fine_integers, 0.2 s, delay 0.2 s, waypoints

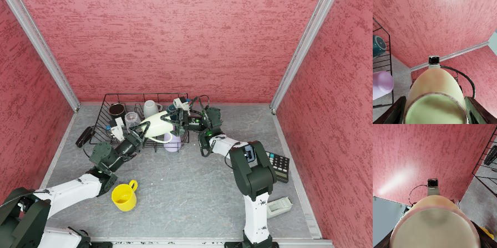R 392 23 273, -5 99 12, 27 13 -96, 82. L 366 79 273, 77 -62 14, -29 -15 94, 74. Camera -107 -58 879, 63 -1 -78, 0 -100 1
39219,2287,27274,-14356,-2376,-1839,8153,36618,7923,27278,14432,4307,9766,7434

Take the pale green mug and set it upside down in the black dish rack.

38897,2644,27156,-14316,-2360,-1923,4656,36618,7923,27278,14498,4349,9828,3316
